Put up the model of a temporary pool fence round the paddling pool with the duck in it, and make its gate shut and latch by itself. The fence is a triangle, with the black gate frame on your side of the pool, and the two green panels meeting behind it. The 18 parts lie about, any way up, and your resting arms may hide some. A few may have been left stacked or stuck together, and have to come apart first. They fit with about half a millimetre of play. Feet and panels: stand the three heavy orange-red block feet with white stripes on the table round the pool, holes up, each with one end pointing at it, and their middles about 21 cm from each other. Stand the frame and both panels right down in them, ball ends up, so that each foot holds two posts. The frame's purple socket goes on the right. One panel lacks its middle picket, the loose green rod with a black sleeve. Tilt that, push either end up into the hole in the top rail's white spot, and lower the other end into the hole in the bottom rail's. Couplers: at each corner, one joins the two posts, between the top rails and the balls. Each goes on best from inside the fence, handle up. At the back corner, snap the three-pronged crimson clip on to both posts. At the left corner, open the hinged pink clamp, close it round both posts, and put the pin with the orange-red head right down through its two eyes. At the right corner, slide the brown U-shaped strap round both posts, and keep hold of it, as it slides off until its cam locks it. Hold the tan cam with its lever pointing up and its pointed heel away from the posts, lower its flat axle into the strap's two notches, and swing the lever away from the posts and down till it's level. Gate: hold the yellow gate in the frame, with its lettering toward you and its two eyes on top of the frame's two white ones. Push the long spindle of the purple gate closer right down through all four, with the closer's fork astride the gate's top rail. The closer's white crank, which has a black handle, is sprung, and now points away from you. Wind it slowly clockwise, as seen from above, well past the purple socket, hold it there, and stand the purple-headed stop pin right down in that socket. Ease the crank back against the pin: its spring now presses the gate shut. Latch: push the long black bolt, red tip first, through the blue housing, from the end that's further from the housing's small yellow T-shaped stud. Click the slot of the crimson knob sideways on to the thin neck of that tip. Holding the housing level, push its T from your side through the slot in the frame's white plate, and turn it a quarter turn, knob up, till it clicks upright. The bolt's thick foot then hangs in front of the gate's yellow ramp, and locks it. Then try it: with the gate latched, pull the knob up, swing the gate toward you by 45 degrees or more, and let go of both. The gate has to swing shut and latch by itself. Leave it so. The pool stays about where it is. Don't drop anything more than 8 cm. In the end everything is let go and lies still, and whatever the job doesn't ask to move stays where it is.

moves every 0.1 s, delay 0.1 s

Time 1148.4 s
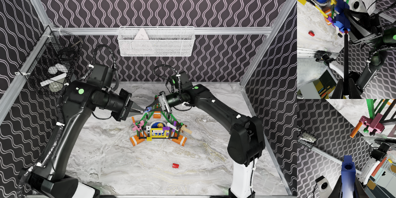C551 R496660366408536484535555424016 L493633347575564514543437565011

L501511509
L500509507
L500506507
L500504505
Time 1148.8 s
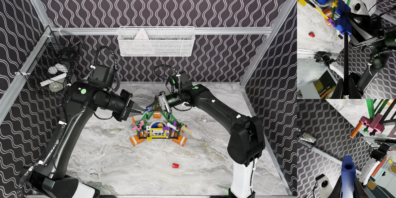C551 R496660366408536484535555424016 L494635348575565513543437565011

L500504504
L500504504
L500504504
L500503503
L500502502
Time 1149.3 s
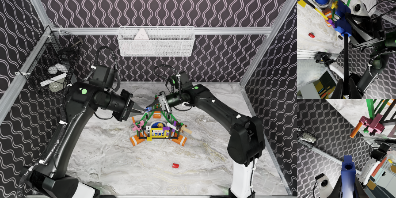C551 R496660366408536484535555424016 L494636349575565514543437565011

hold
hold
hold
hold
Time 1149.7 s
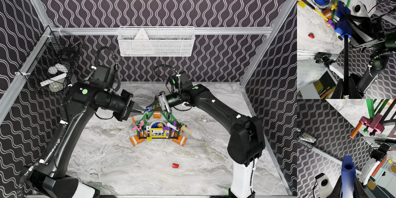C551 R496660366408536484535555424016 L494636349575565514543437565011

L500500501500500500509
L500501503
L501501504
L501502505
L501503506
